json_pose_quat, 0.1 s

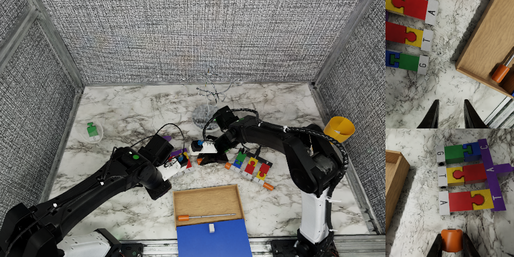R 308 7 49, -16 66 -74, 97 25 2, 23. L 189 143 101, 12 -19 -97, -84 -55 0, 29. Camera -92 49 844, 57 -1 -82, -2 -100 0
{"right": {"position": [0.308, 0.007, 0.049], "rotation": [0.280, -0.569, -0.739, -0.228], "gripper": 0.023}, "left": {"position": [0.189, 0.143, 0.101], "rotation": [0.055, 0.874, -0.472, 0.098], "gripper": 0.029}}

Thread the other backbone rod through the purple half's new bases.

{"right": {"position": [0.306, 0.001, 0.048], "rotation": [0.313, -0.531, -0.757, -0.217], "gripper": 0.000}, "left": {"position": [0.140, 0.097, 0.086], "rotation": [0.069, 0.783, -0.611, 0.090]}}
